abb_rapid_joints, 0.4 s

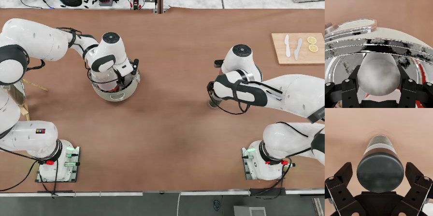R joints -1 -24 42 -159 24 139 15, 291 -300 138, 1 0 -100, 9 -100 0, 86. L joints 2 16 -41 -136 18 146 47, 392 206 79, -1 0 -100, -99 16 1, 59. Camera -223 -5 1148, 39 0 -92, 0 -100 0
T_ROB_R: MoveAbsJ [-0.8,-24.2,41.9,-159.4,24.1,138.8,15.2], vmax, fine, tool0;
T_ROB_R: g_MoveTo 86.3;
T_ROB_L: MoveAbsJ [2.0,16.0,-40.8,-135.6,17.7,146.2,47.0], vmax, fine, tool0;
T_ROB_L: g_MoveTo 59.3;

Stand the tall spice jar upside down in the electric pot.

T_ROB_R: g_MoveTo 26.4;
T_ROB_L: MoveAbsJ [1.7,16.6,-40.5,-135.6,19.3,146.9,46.1], vmax, fine, tool0;
T_ROB_L: g_MoveTo 74.4;
